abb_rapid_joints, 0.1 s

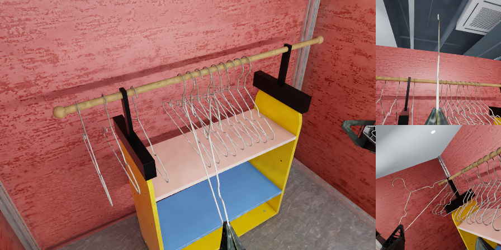R joints -5 61 78 23 -52 62, 258 -188 593, 54 75 38, 82 -37 -44, 70. L joints -46 48 50 50 -23 23, 206 181 565, 68 -15 72, -25 -97 3, 2. Camera -2 351 952, 73 -37 -57, -47 -88 -3
T_ROB_R: MoveAbsJ [-4.7,61.4,77.6,23.0,-52.3,61.8], vmax, fine, tool0;
T_ROB_R: g_MoveTo 69.9;
T_ROB_L: MoveAbsJ [-46.5,47.9,49.6,49.7,-22.7,23.3], vmax, fine, tool0;
T_ROB_L: g_MoveTo 2.0;

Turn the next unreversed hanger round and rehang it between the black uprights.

T_ROB_R: MoveAbsJ [-4.6,61.9,76.6,22.5,-51.1,61.5], vmax, fine, tool0;
T_ROB_R: g_MoveTo 70.4;
T_ROB_L: MoveAbsJ [-46.3,47.8,49.4,49.2,-21.6,23.2], vmax, fine, tool0;
T_ROB_L: g_MoveTo 0.0;
